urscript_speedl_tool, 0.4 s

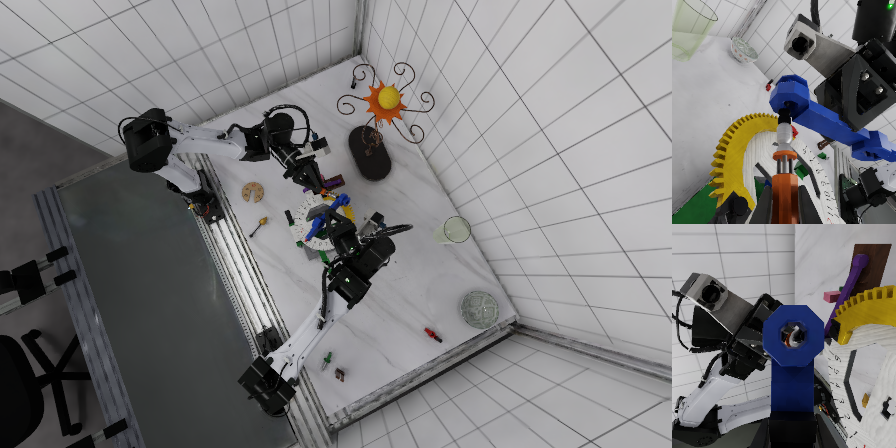R -16 735 152, -43 34 83, 13 94 -32, 25. L -51 767 241, 66 14 -74, -48 -68 -56, 16. Camera 976, 0 98 17, 100 0 0

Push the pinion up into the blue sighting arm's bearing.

speedl(in_tool([-0.005, -0.001, 0.003, 0.00, 0.00, 0.00]), a=5) # right
rq_move(255) # right
speedl(in_tool([0.007, -0.001, -0.015, -0.18, -0.03, 0.14]), a=5) # left
rq_move(255) # left
